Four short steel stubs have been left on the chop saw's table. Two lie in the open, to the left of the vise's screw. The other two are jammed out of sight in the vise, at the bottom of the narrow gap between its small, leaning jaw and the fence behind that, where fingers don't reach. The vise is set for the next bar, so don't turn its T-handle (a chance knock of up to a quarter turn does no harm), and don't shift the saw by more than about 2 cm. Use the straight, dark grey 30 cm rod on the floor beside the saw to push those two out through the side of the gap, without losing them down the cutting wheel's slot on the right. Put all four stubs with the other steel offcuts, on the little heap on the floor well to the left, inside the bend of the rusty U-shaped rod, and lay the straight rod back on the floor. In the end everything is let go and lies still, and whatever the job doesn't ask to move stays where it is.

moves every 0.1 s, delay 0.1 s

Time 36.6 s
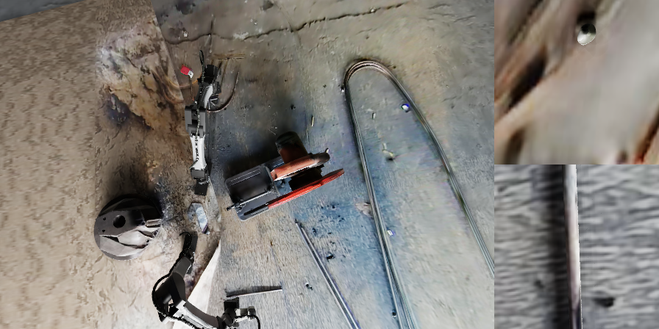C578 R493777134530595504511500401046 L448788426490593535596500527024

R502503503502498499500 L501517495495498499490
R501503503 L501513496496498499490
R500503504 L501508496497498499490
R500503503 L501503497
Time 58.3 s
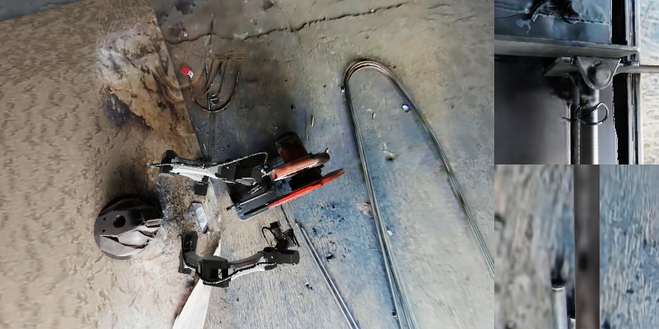C578 R562778222552563557561426527010 L519750278556582487536462415061

R498499506
R496499511
R494499516
R494498518
R495498518
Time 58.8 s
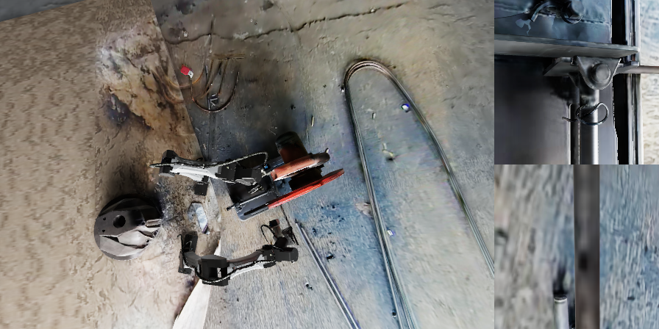C578 R560779225552564557561426527010 L519750278556582487536462415061

R495498516
R494498516
R494499516
R494499516
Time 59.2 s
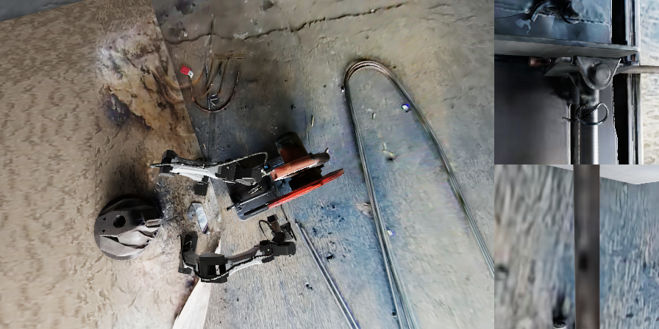C578 R558779230552564557561426527010 L519750278556582487536462415061

R495499517
R494499517
R494499517
R494498517
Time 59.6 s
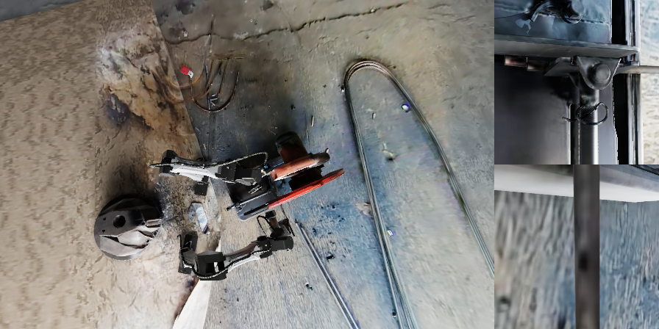C578 R556779236552564557561426527010 L519750278556582487536462415061

R495498517
R495499517
R494499517
R494499516
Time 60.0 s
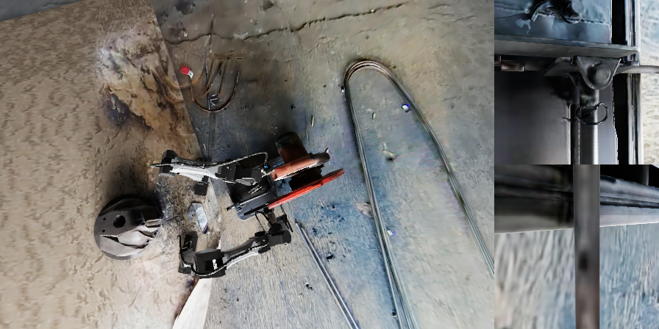C578 R554779241552564557561426527010 L519750278556582487536462415061

R494498516
R497498512
R499498507
R500499503
